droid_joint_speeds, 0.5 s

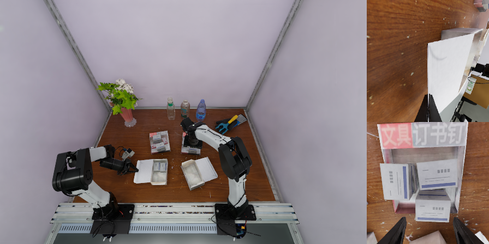R joints 34 112 85 -53 6 39, 353 -105 81, 21 0 -98, -13 -99 -3, 64. L joints 14 96 41 -52 48 21, 206 231 48, -1 -77 -64, 1 -64 77, 1. Camera -120 -47 889, 64 0 -77, 0 -100 0

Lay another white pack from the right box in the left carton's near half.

[0.00, 0.05, 0.01, -0.01, 0.02, 0.02, 0.29, 0.00, 0.00, 0.00, 0.00, 0.00, 0.00, 1.00]
